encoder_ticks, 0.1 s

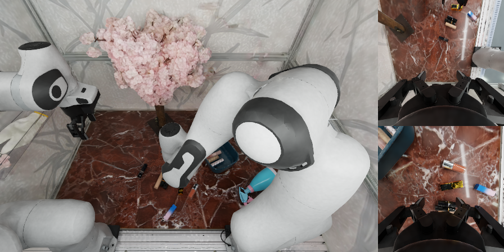R joints 14 7 31 -155 -12 161 114, 273 -11 66, 0 0 -100, -97 24 0, 85. L joints 1 -41 0 -152 1 112 44, 333 311 329, 1 2 -100, -100 -2 -1, 85. Camera -117 -76 872, 65 0 -76, 0 -100 -1
2205,2130,2400,280,1915,3882,3350,85,2057,1585,2043,314,2055,3321,2548,85

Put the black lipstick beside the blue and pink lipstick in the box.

2243,2156,2387,299,1882,3884,3437,85,2057,1585,2043,314,2055,3321,2548,85
